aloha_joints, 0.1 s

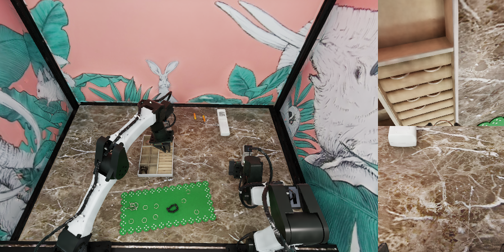R joints 3 86 19 34 8 0, 356 -312 57, 83 -10 -55, -7 -99 8, 91. L joints -32 151 146 -88 17 -24, 407 32 64, -19 -24 -95, -3 -97 25, 18. Camera -111 -60 884, 63 -1 -78, 1 -100 2
[-0.556, 2.634, 2.556, -1.542, 0.296, -0.426, 0.20, 0.054, 1.505, 0.335, 0.595, 0.142, -0.008, 1.00]

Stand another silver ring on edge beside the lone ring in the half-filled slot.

[-0.556, 2.660, 2.563, -1.553, 0.335, -0.412, 0.15, 0.054, 1.505, 0.335, 0.595, 0.142, -0.008, 1.00]
